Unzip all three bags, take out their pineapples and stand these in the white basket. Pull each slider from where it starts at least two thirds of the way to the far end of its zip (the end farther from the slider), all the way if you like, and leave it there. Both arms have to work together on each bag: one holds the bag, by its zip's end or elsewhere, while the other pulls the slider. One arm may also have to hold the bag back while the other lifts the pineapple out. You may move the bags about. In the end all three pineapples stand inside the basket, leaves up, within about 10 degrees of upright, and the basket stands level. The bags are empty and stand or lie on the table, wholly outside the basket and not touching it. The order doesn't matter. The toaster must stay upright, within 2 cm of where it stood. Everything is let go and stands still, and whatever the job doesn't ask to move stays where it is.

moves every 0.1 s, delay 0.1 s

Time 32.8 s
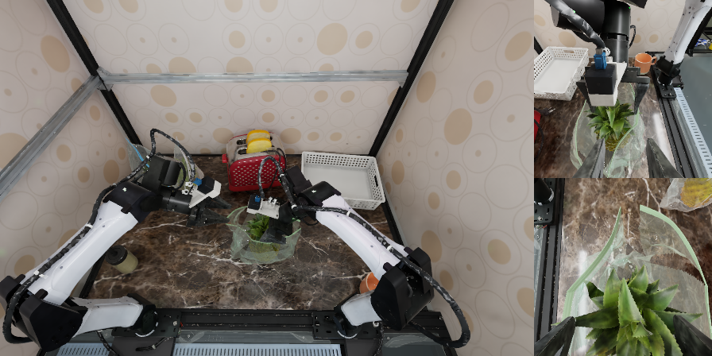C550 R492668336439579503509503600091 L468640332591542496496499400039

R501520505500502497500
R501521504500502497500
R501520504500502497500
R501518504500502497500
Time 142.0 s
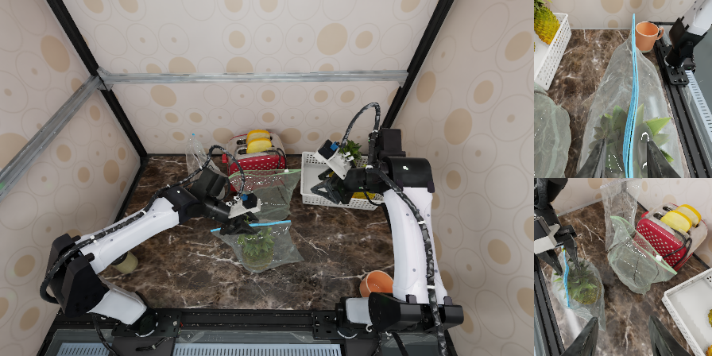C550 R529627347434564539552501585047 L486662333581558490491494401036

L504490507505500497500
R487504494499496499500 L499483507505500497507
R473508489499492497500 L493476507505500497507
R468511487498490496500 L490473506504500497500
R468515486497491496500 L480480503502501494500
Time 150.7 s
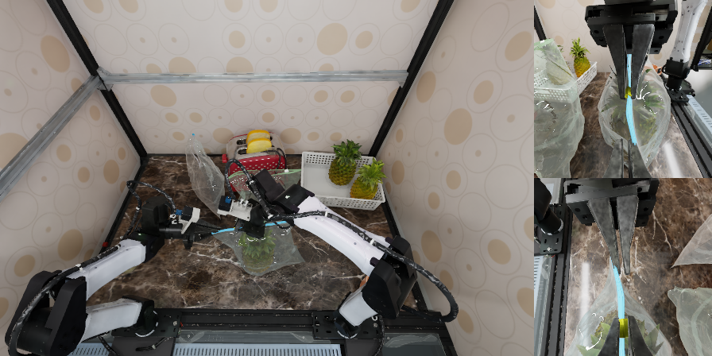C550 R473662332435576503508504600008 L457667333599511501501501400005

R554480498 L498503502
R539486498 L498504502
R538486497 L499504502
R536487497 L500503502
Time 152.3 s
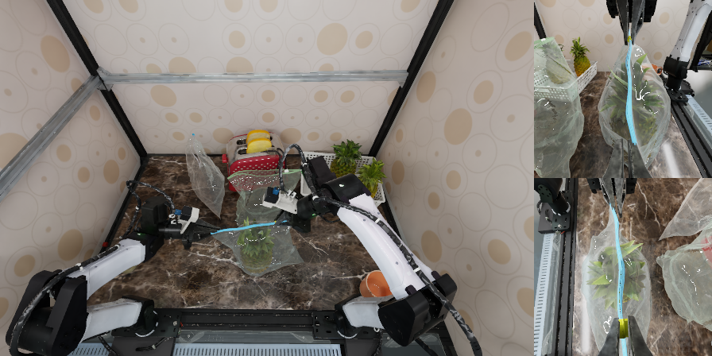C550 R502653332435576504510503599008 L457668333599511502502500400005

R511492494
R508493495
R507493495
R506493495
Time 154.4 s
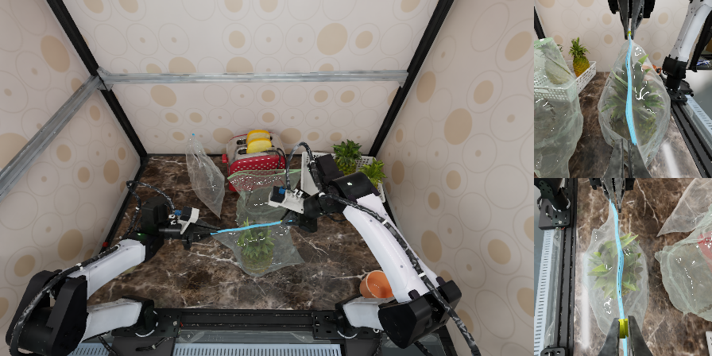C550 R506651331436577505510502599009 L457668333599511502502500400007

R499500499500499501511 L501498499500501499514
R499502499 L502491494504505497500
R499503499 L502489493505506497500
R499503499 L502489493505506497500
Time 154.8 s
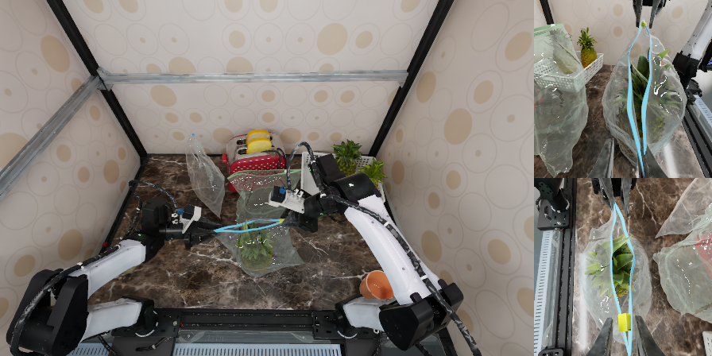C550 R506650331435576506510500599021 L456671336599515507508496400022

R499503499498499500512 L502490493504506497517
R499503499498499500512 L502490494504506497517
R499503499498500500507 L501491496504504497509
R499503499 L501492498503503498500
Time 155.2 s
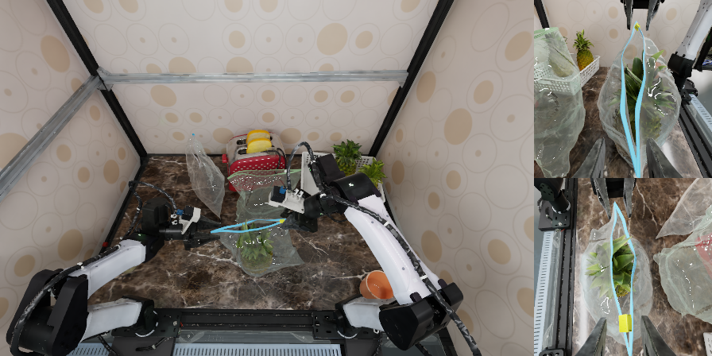C550 R505650331435576506510501600033 L456670334599513504504497400039

R500503499 L501494500
R500503499 L500495501
R500493500499500498500 L498486502501504506500
R499482500 L497476502500507513500
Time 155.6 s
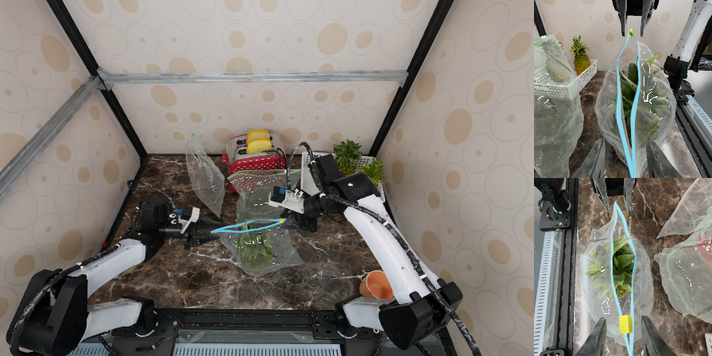C550 R505650331435576505510502600033 L457668334599512501502499400039

R497475501499500496500 L497471501499509520500
R495473499500500495500 L496486494494509525500
R490486497499501491482 L494511487488506523500
R489498498498502489482 L494521484487504519500
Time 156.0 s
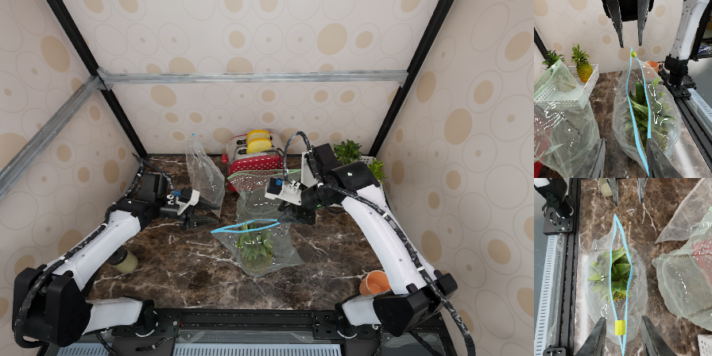C550 R503643332436576504508501600029 L457652339597523497494511401039

R490505499498503489490 L494525481488502513500
R493505503499504490484 L496522485490501509500
R496503504501504491484 L497516491493500506500
R496500504502504493500 L498514494494500505500
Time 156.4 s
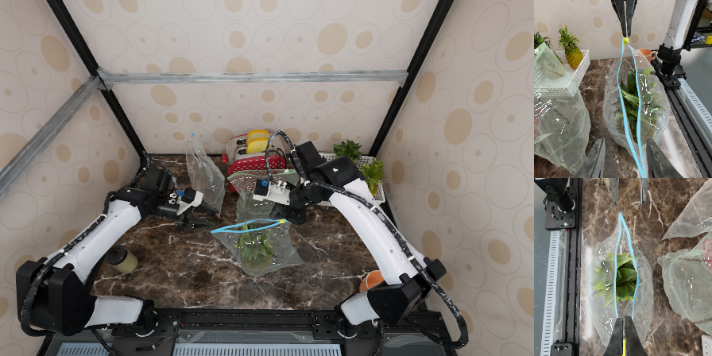C550 R498644332442581500507504600002 L456655336594532493491505401039

R496500504502503493500 L499512495494500504500
R496500504502503494500 L499511496495500503500
R495500505502503494500 L500508498496500502500
R498499503502503495500 L500506499497500501500
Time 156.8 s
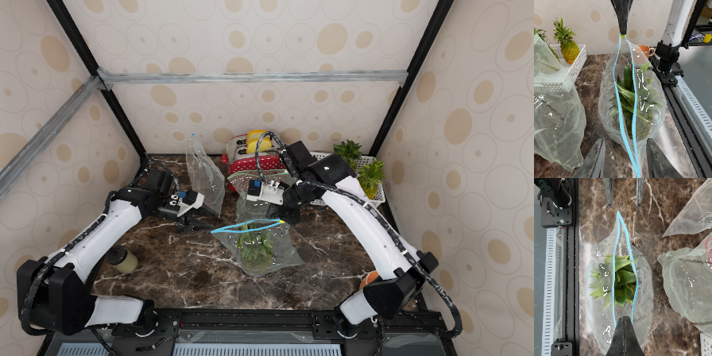C550 R495645332446584500507504600000 L456656335593535492491501400039

R500497503502503496500 L500504499
R502496503502503497500 L500503500
R503496503502502498500
R502497502503502498500
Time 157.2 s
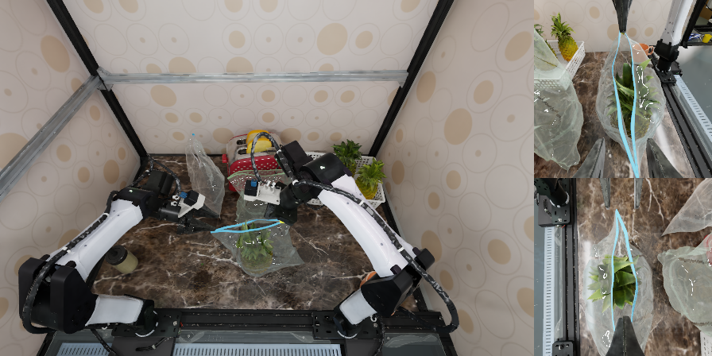C550 R494646332448585501508504600000 L456658335593536491491499400039

R502497502502502498500
R502497502502501498500
R502497501
hold
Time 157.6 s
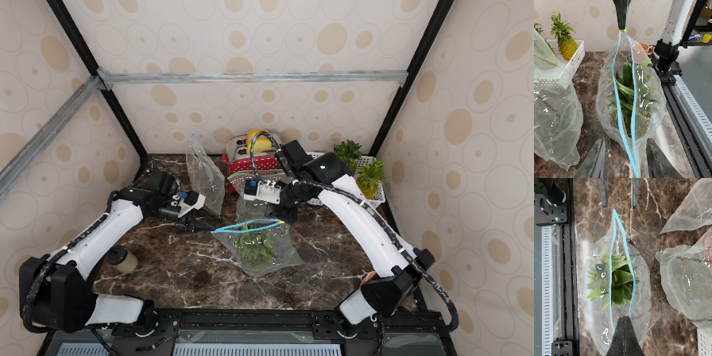C550 R495645333449586503510503600000 L456658335593536491491499400039

hold
hold
hold
hold
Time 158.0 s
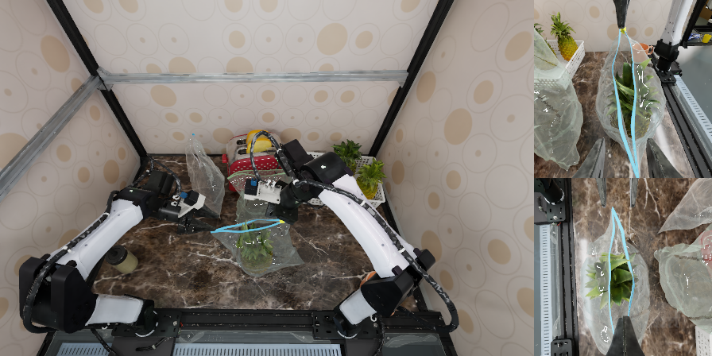C550 R495645333450586503510502599000 L456658335593536491491499400039

R498512498500500497500
R496523496500500494500
R496532497499500494500
R497532501501501496500
R499527505503502499500
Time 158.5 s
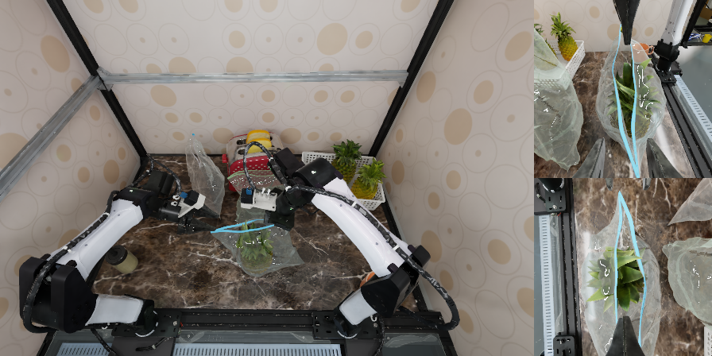C550 R494652331455589499508505600000 L456658335593536491491499400039

R500523505504502500500
R501514504504501502500
R499506503504501503522
R499503501504501503522
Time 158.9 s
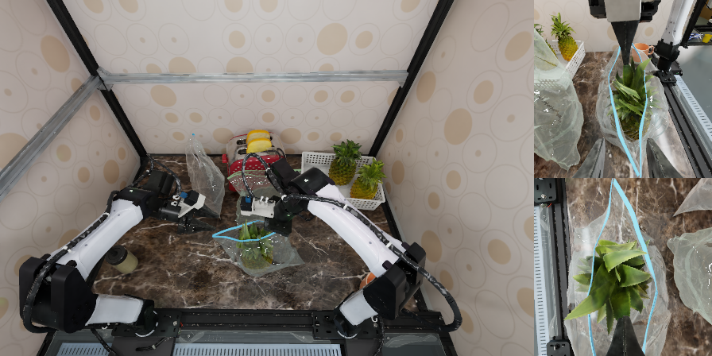C550 R494661331458591499509505599003 L456658335593536491491499400039

R499501497504501502539
R499502494503501501524
R498501493502501502534
R497501494502501503522
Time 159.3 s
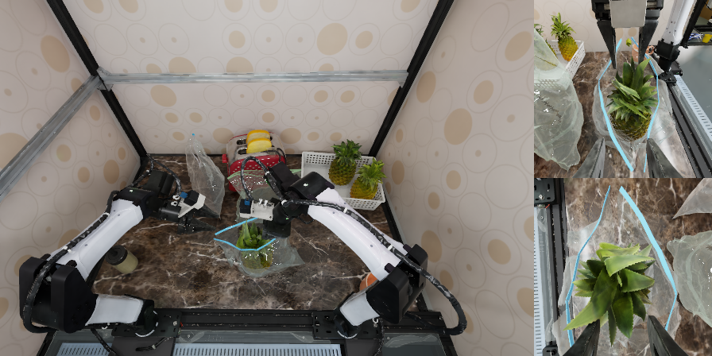C550 R492662330457590501509504600050 L456658335593536491491499400039

R498500495502501503511
R496500495502501504516
R495500496502501506516
R495501497502501506509
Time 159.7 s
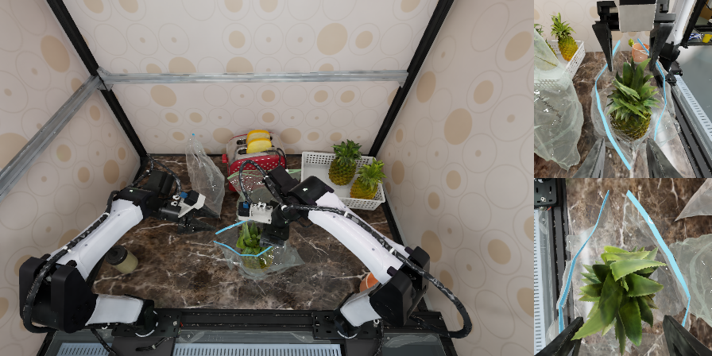C550 R491663329455589501509503600078 L456658335593536491491499400039

R496499498502501505500
R497497498501500504500
R498497498501500503500
R499497498501500503500
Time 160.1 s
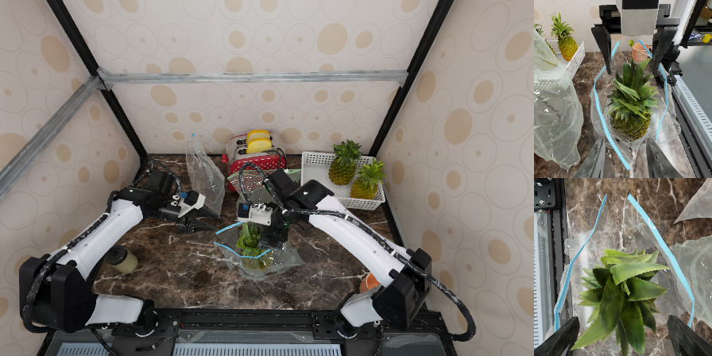C550 R490664328454589503510502599082 L456658335593536491491499400039

R499497498501500503500
R499497498
R499497498
hold
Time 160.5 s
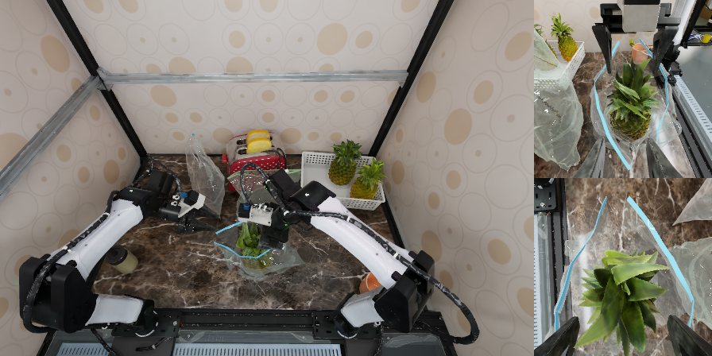C550 R490663328452588504510501599082 L456658335593535491491499400039

hold
hold
hold
hold
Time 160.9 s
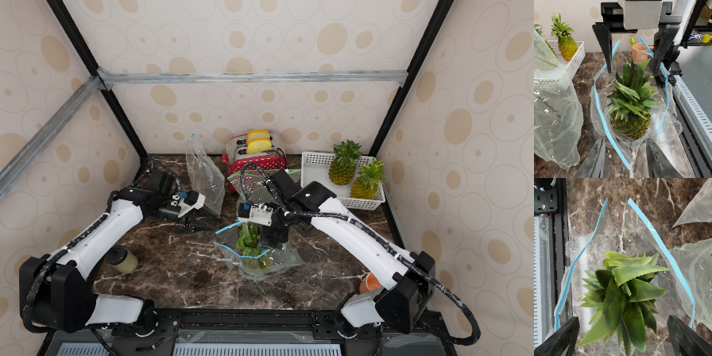C550 R490663328451587504510502599082 L456658335593535491491499400039

R494506501500500502500 L503506497
R488512502500500504500 L506512494
R489511502500500503500 L506510494
R488511504500500504500 L507506495
R488510505501501505500 L507501497505499500500
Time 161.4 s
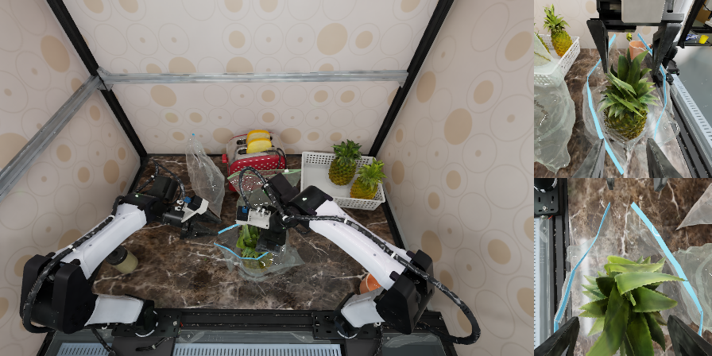C550 R488666327449586503509502600082 L457663333593535489490495401039

R488513504501501505500 L507503496505499500500
R491509504501501503500 L505501499504498501500
R492505504501501503490 L503501501504498501500
R494504504501501503490 L503501502504498501500
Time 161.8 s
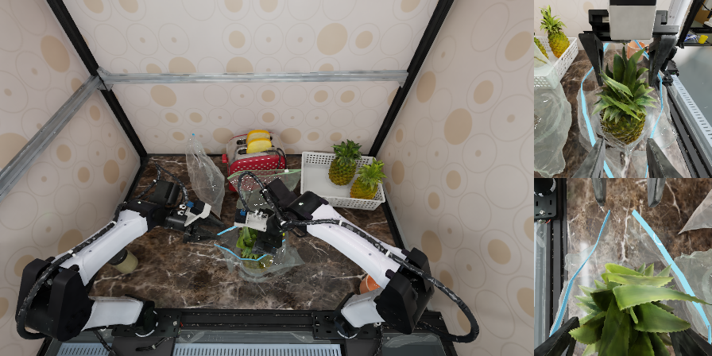C550 R485670328446584503510503600080 L459665331593534489489496401039

R495508503501500503495 L503503500504498502500
R496509502 L504504499504498502500
R496508502501500503500 L504503500504498502500
R497506502 L503502501505498502500
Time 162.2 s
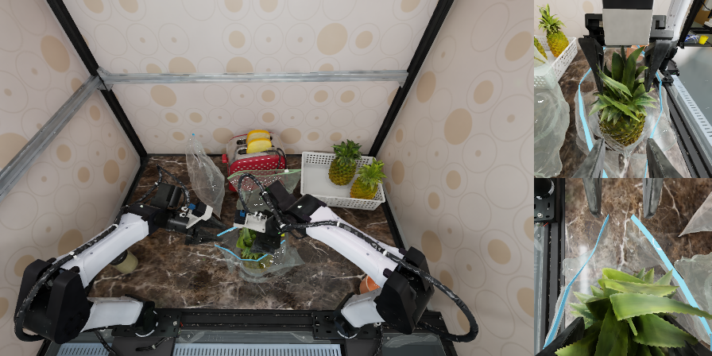C550 R484673328444583503509502600073 L460667330593534488489496401039

R498503502 L501500503505498502500
R499500503 L500499503505498502500
R499500503 L500498503504498502500
R500500502 L499498502504498502500
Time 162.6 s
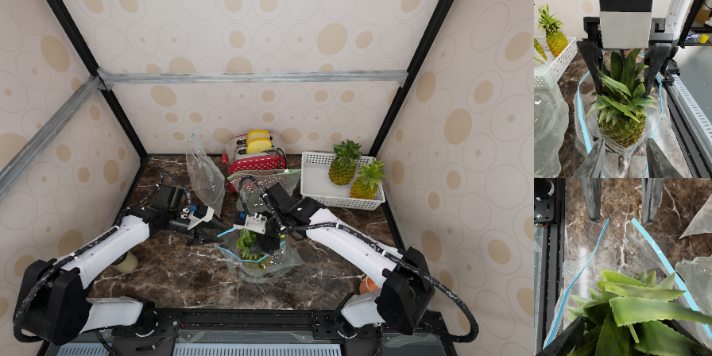C550 R483674328443582504509502600073 L461667330594534489489496401039

R500500502 L499498502504498502500
R500500502 L499498502504498502500
L500498502503499502500
hold
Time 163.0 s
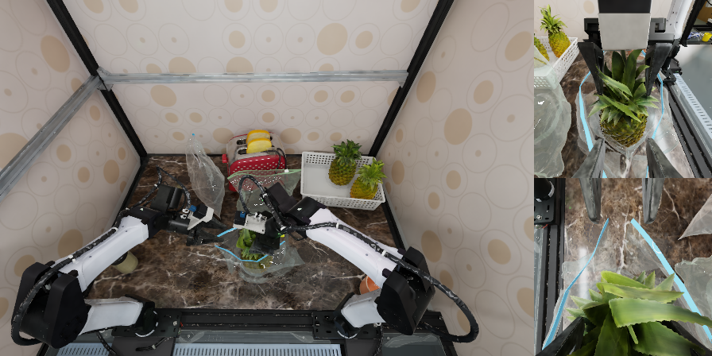C550 R483674328442582504509502600073 L461667330593534490490498400039

hold
hold
hold
hold
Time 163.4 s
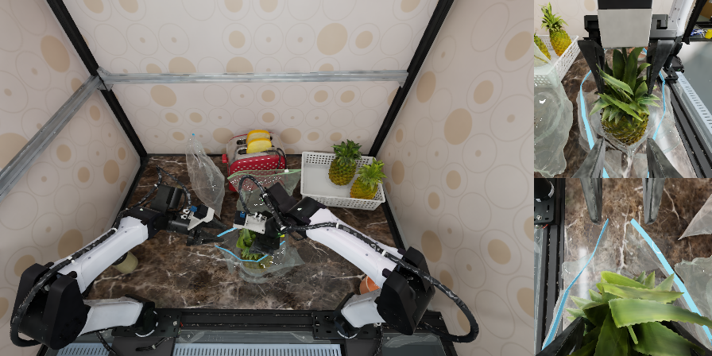C550 R483674328442582504509502600073 L461667331593536491491499400039

hold
R500501501500501500474
R500501501500500500474
R500501500500500500487
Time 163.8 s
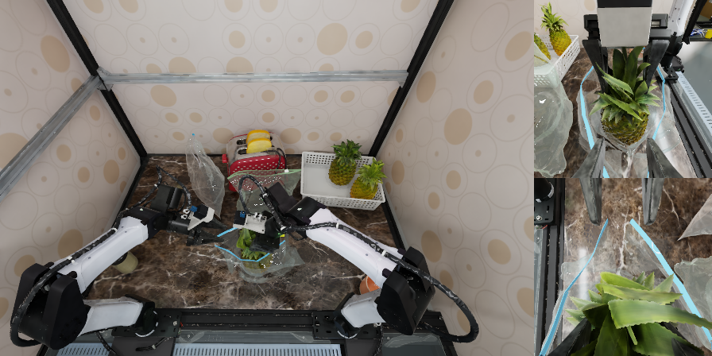C550 R483673329442581504509502600054 L461667331593536491491499400039

hold
hold
hold
R501501500499500499474
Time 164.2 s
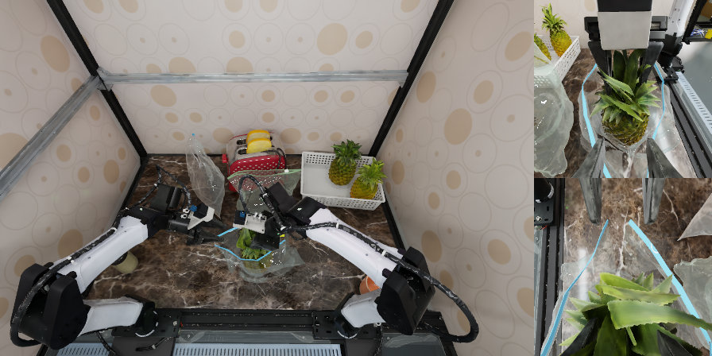C550 R483673329442581504509501600048 L461667331593536491491499400039

R501501500499500499474
R501501500499500499486
R502503500
R503503500
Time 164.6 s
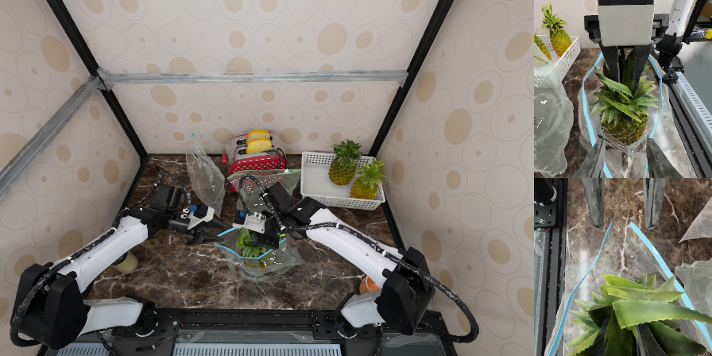C550 R482673328441580504509502600022 L461667331593536491491499400039

R502503500
R502503500
R502503500500501498478
R502502500500500499478
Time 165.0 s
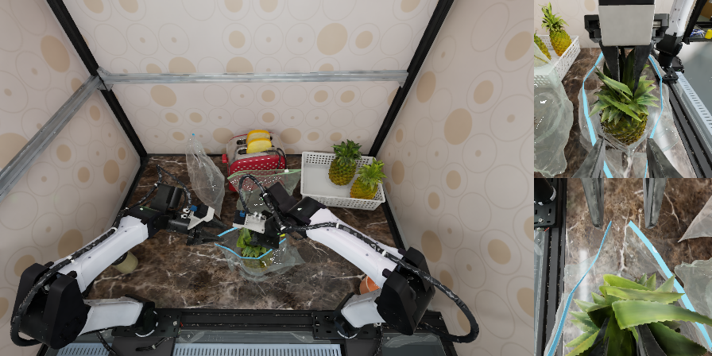C550 R483673328441581504509502600020 L461667331593536491491499400039

R502503500500500499483
R502502500500500499484
R501502499499500499484
R501502499499500499484
R501502499
R501502499
R501492499
R501482499
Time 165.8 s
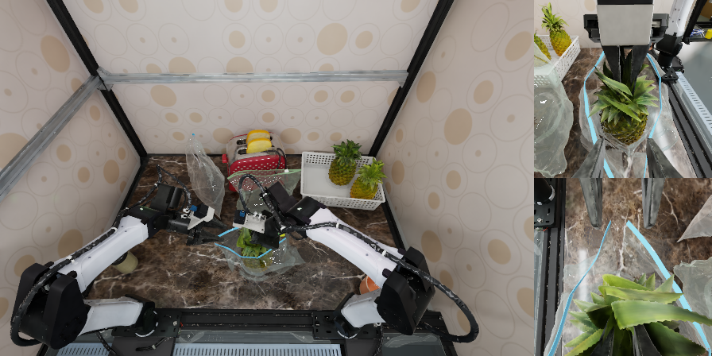C550 R483673329441581504509502600016 L461667331593536491491499400039

R500465500500501500490
R498449502501502502490
R493434506503504505490
R491428508503505507490
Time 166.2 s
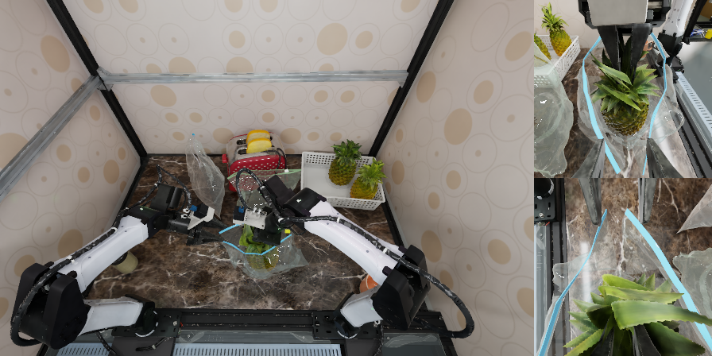C550 R485667329448585503512504599016 L461667331593536491491499400039

R492429505502508507490
R493432501501510506490
R494432498501514505490
R495431498501516506490
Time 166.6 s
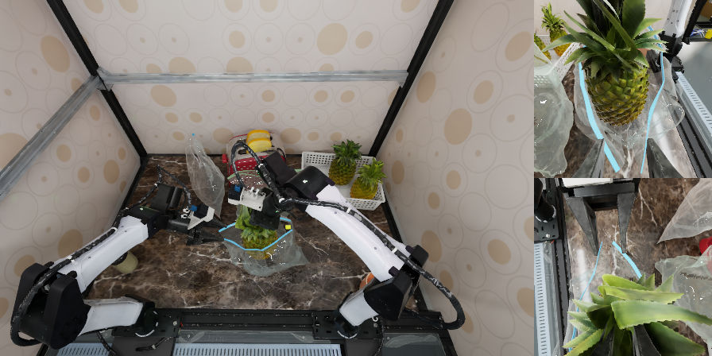C550 R483647332447585510519501598016 L461667331593536491491499400039

R501430496503518511490
R507431495504519515490
R511431492505519518490
R510425491508519521490
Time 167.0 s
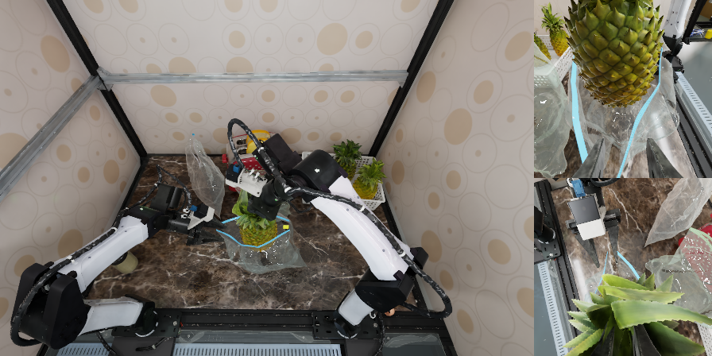C550 R485631332448583520535500594016 L461667331593536491491499400039

R509420490511519524490
R510417488513519525490
R511417487514520525490
R511417488515520525490
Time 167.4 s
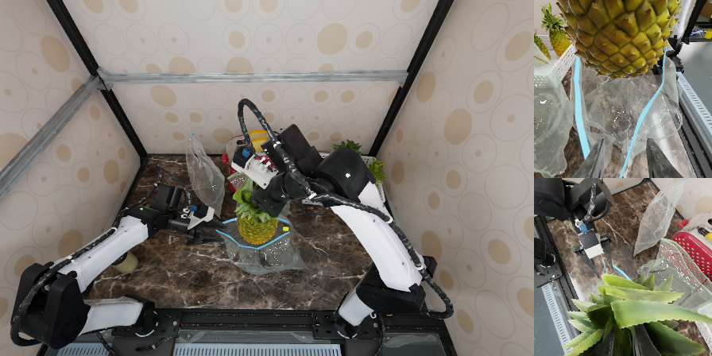C550 R487614328443574535551498586016 L461667331593536491491499400039

R508438494511515521490
R503461502506511515490
R500480506503507510490
R497480504503504510490
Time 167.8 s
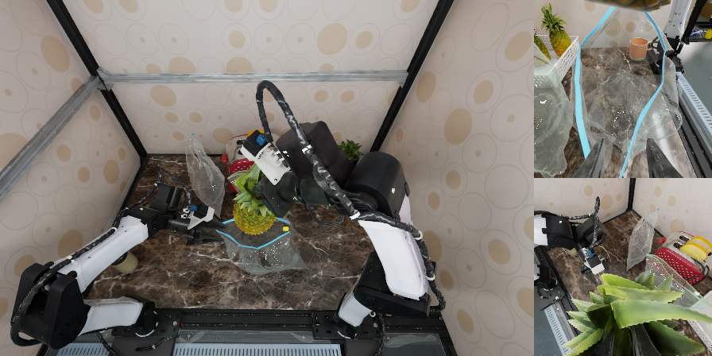C550 R490601325441565548561497579016 L461667331593536491491499400039

R497476503505503512490
R496473502505502513490
R495473501506501513490
R495474501506500512490
